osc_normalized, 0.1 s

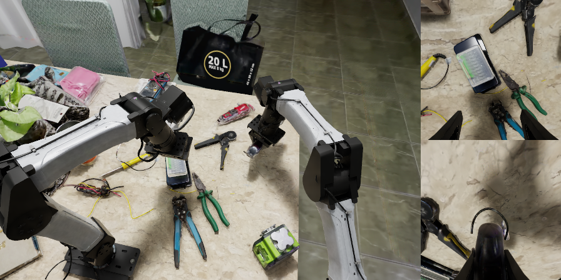R 417 -69 88, 0 11 -99, -49 -87 -10, 32. L 276 169 173, 29 -7 -95, -3 -100 6, 70. Camera -104 -17 778, 59 13 -80, 21 -98 0

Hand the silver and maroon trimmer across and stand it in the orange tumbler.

[-0.043, 0.042, 0.028, 0.049, 0.034, -0.036, 1.00, -0.016, -0.018, 0.037, 0.001, -0.042, -0.062, -0.47]
